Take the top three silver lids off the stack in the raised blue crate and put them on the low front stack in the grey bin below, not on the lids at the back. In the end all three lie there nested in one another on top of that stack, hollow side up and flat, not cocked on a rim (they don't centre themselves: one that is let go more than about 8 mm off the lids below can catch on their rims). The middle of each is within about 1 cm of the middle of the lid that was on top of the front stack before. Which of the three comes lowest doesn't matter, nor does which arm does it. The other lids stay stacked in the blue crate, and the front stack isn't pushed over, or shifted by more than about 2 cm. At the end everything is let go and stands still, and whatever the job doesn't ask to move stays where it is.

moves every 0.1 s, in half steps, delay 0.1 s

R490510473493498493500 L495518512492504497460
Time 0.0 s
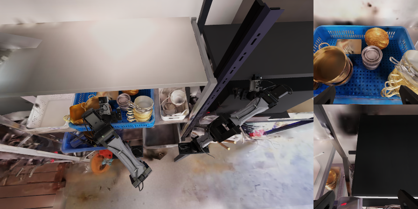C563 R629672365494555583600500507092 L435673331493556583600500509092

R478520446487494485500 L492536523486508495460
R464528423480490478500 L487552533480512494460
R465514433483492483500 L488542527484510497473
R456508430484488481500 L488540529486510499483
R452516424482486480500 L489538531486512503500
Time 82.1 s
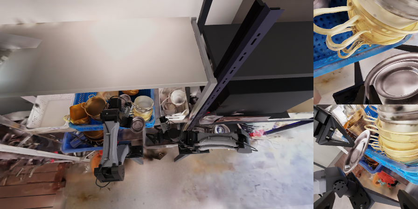C563 R491704308413534536550557565092 L458704319524595519595481476007

R504432496503494518500 L530496496497504482500
R504436498503496516500 L528496496497504484500
R504440498503496516500 L524498498497504484500
R504442500501498516500 L524498498497504484500
R504442500501498516500 L522498498497504484500
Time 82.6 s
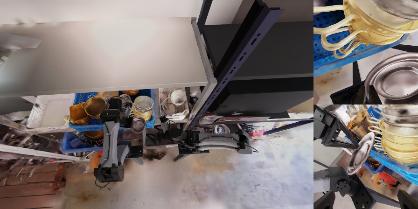C563 R491703308412533534547557567092 L459704318525595519595479476007

R504444502501500516500 L522498498497504486500
R504450500501500514500 L518498497497502488500
R502472500501500508500 L514498499497502490500
R502492500 L510500499497502494500
L506502498
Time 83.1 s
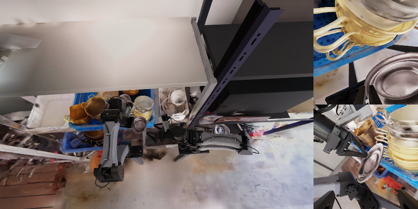C563 R491695308410526534543560568092 L462703318531593518593474475007

hold
hold
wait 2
R496502506485504507500
R491504509471508514500
R487506513458510519500
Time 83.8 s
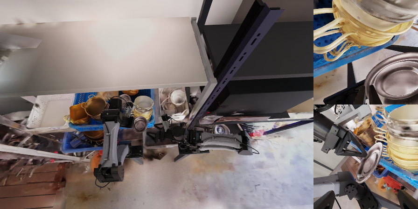C563 R492695308410527534543561566092 L463703318532593518593473475007

R485502513452510524500
R481506512448510526500
R479506510446512528500
R479508508445510530500
R479510508448510528500
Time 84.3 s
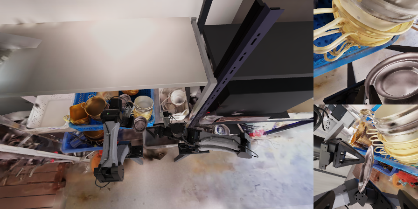C563 R490696312410526535540581543092 L463703318532593518593473475007

R485510507458508523500
R484512503468506517500
R482514501475504514500
R482516503479504510500
R488516501485502509500
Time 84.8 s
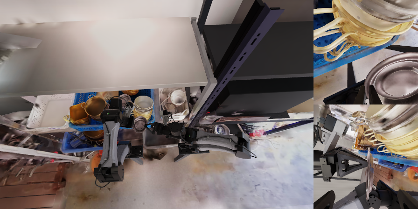C563 R487696313409524534533591523092 L463703318532593518593473475007

R492510499491502507500
R496508500493502507500
R498510500496500506500
R498512500
R498514500
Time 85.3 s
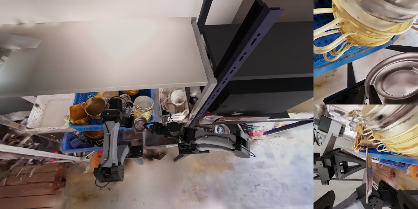C563 R486696313409524534532593519092 L463703318532593518593473475007

R498512500
R498504500
hold
hold
R500504500
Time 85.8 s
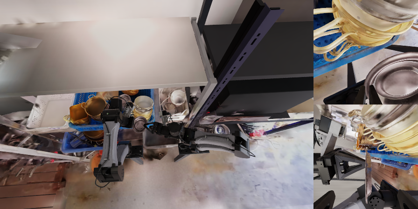C563 R486697313408522533529594518092 L463703318532593518593473475007

R500506500
R502504500
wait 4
R498504500
hold
hold
hold
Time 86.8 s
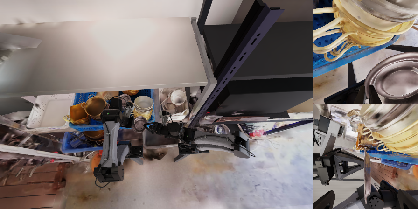C563 R486697313408522533530594518092 L462703318532593518593473475007

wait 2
R498498500500500500495
R500498500500500500495
R500498500500500500490
R500496500500500500490
R500498500500500500490
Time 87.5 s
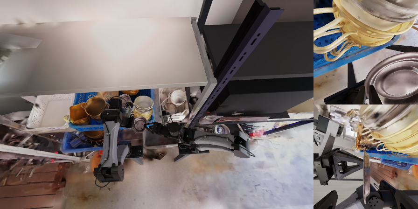C563 R486698313408523533530594518082 L462703318532593518593473475007

R500498500500500500490
R500498500500500500490
R498498500500500500490
R498498500500500500490
R500498500500500500490
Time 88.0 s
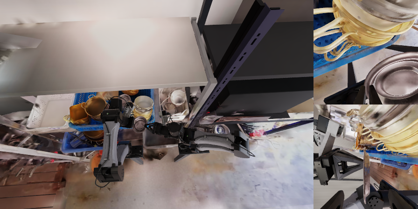C563 R486698313408523533530594518063 L462703318532593518593473475007

R500496500500500500490
R500498500500500500490
R500498500500500500490
R500498500500500500490
R500498500500500500490
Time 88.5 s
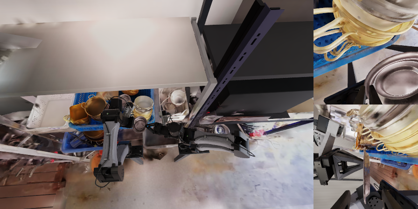C563 R486698313408523533530594518045 L462703318532593518593473475007

R498500500500500500490
R500500500500500500490
R500498500500500500490
R500498500500500500490
R500498500500500500490
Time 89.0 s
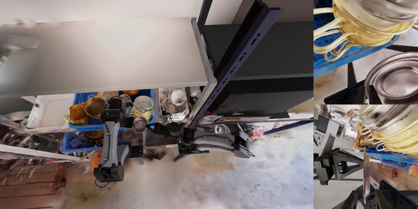C563 R486698313408523533530594518026 L462703318532593518593473475007

R500498500500500500490
R500498500500500500490
R498500500500500500492
R498498500500500500494
R500496500500500500495
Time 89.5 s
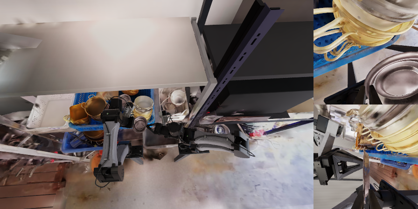C563 R486698313408523533530594518007 L462703318532593518593473475007

hold
hold
hold
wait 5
L500500500500500500520
L500500500500500500520
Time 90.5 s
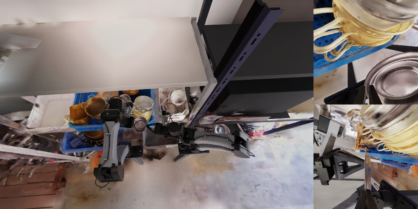C563 R486697313409523533530594518002 L462703318532593518593473474010

L500500500500500500513
R498496500
R498494502
R498494502
R498492500 L490482499502498500500
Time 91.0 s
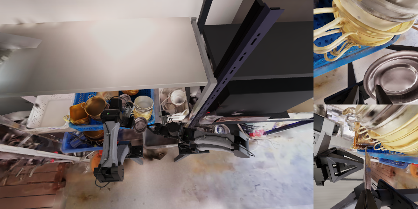C563 R486699313409526533532593517002 L462703318532593518593473474025

R498492500 L480466496504498502500
R513516485497494492500 L461460505507490507500
R527538470490488479500 L447460514511482513500
R529540468490488477500 L457474509507486513500
R535558463486486471500 L455480508505484514500
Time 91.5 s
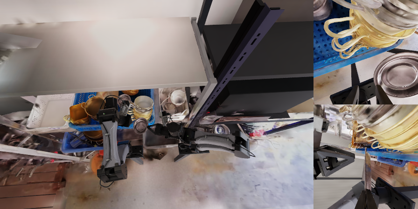C563 R487701312410529531535592517002 L457699320528593524595477479025

R539572461483486464500 L451480508505482516500
R539574459483488464500 L449478510507480517500
R543582463485492463500 L447476510507482517500
R543590465485496463500 L443474509507482519500
R544596472485500461500 L443474509507480519500
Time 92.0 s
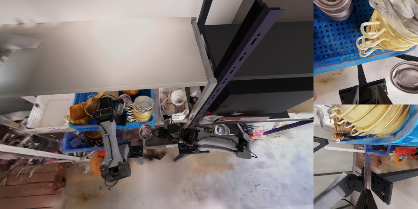C563 R493711307415547524550586513002 L449697322517594529598485489025

R546608482489506459500 L459478507505486514500
R547624494491514457500 L474484504505492510500
R546626504495520457500 L484486503503496506500
R539630515497528458500 L486488503503496506500
R530620523503534462500 L488488503504496504500
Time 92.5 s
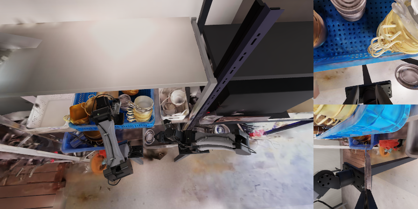C563 R498726303426564521566575506002 L445696322511595530599490495025

R522596528504534472500 L490486503504496504500
R509584535507538483500 L492488503
R503578540509542489500 L496492502
R499556532510534495500
R499558536510534497500
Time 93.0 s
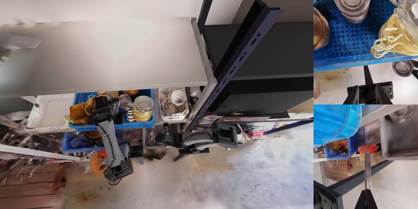C563 R499747306447578532581558494002 L443694322509594532600492496025

R493554540512538501500
R499548534512532499500
R495548536512532501500
R481542541515536507500
R485538535514530505500
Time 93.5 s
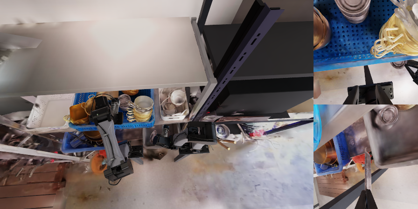C563 R499759310457580542582554482002 L443694322508594532600492496025

R493548538516532505500
R493550540520534506500
R497548536518530503500
R501552536522530506500
R505554539527532508500
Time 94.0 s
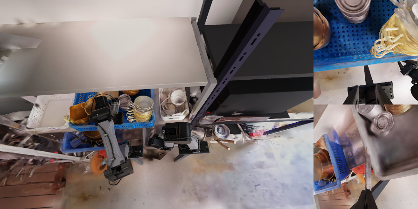C563 R495772315465578552578555471002 L443694322508594532600492496025

R509548533526528506500
R517552536525530508500
R523550542525532512500
R527554542523530510500
R538558545519530510500
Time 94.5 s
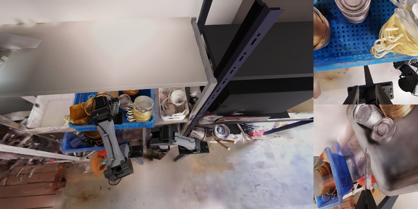C563 R493785320469570564571562466002 L443694322508594532600492496025

R542554552515532511500
R547560558511534513500
R546542548509528507500
R542542548511526509500
R536548549513526511500
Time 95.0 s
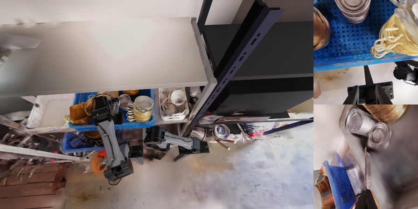C563 R496798327473566570559569458002 L443694322508594532600492496025

R539564559515530513500
R546546546513524507500
R538542545519524510500
R528544546527526514500
R530546545525526512500
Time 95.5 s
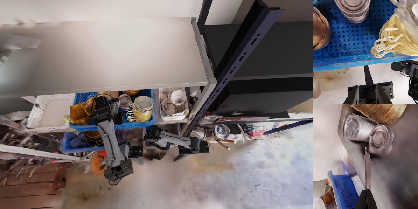C563 R496809335473559576545577456002 L443694322508594532600492496025

R538548545529528514500
R540546545533532517500
R542552548535534519500
R546546548531534517500
R548532546525532514500
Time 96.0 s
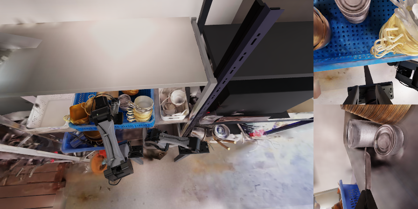C563 R493822342474542587525590464002 L443694322508594532600492496025

R549524544519530512500
R548514530514522503500
R544512526510518499500
R544512522506516495500
R542516524504514494500
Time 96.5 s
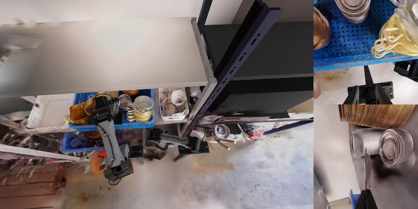C563 R494826350479531593509595470002 L443694322508594532600492496025

R545516520505512492500
R543518516503510492500
R541520511501508490500
R537520511501508492500
R535518513501508492500
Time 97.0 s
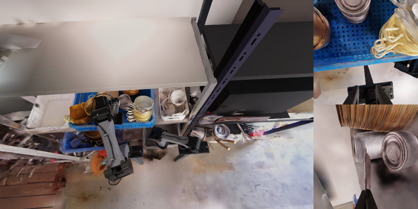C563 R494827354481528594504596472002 L443694322508594532600492496025

R537518509499508490500
R538518499499506488500
R535518493497502488500
R535518493497502488500
R535518493497502488500
R535518493497502488500
R533516493497502488500
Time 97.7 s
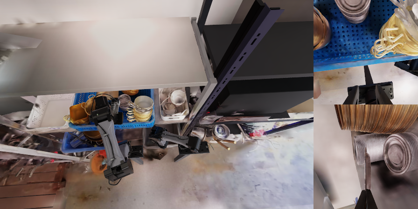C563 R495827356484527595502596473002 L443694322508594532600492496025

R523512494499502490500
R516506495498502494500
R510504499
R506502498
hold
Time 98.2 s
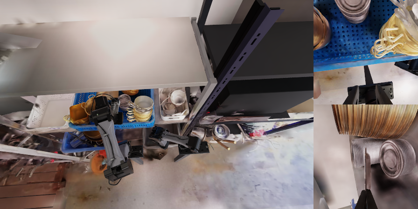C563 R498829355485529595506596472002 L443694322508594532600492496025

hold
R489506507503506492500
R477514516505512488500
R470518526505514482500
R467522531504514480500
R479528530502516472500
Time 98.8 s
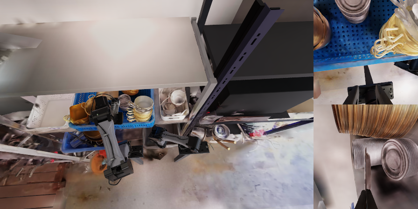C563 R494830359489526596506596474002 L443694322508594532600492496025

R488536527501518468500
R502544520497518464500
R515546511493518461500
R524544504493516463500
R524534500494512471500
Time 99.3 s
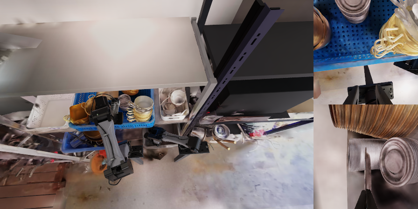C563 R489835363500527596517595474002 L443694322508594532600492496025

R522526502494512479500
R519520508495512484500
R513518513495512488500
R509516517495512490500
R513516513495512488500
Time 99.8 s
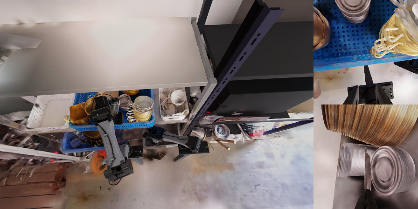C563 R492839364508530595525592469002 L443694322508594532600492496025

R513516509495510490500
R512512503497508490500
R512508501499506492500
R510506501500506494500
R508504501500506496500
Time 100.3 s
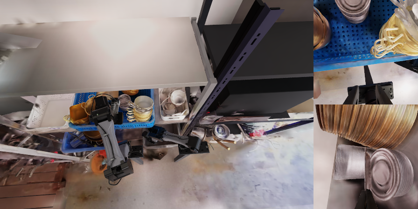C563 R492841366511532594527590466002 L443694322508594532600492496025

R506502502502506498500
R506500502
R506500500
R508502499
R506504498
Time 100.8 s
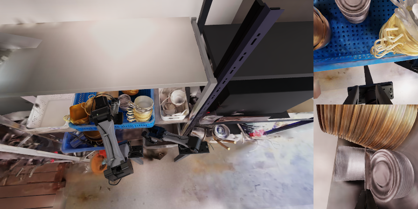C563 R492841366513531594527590466002 L443694322508594532600492496025

R504504498
R504504498
R504504498
R504504498
R504504498
R504504498498498498540
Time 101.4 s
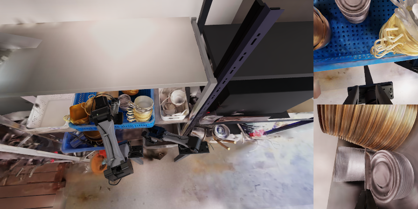C563 R492840366514531594527590466002 L443694322508594532600492496025

R504504498498498498540
R504504498498498498540
R506506497498498498540
R506504497498498498540
R506504497498498498520
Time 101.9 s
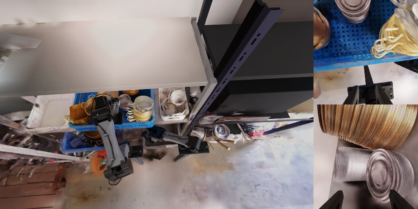C563 R492840366514531594527590466076 L443694322508594532600492496025

R506504497498500498505
R502502498
R498502500
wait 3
R498500502500500498500
R496500504500502494500
R496500504
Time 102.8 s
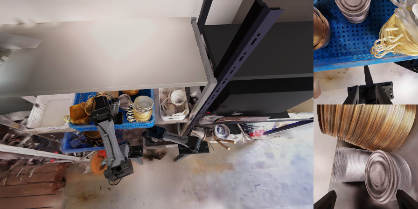C563 R493841366514531594529590466088 L443694322508594532600492496025

R498498504
hold
hold
hold
hold
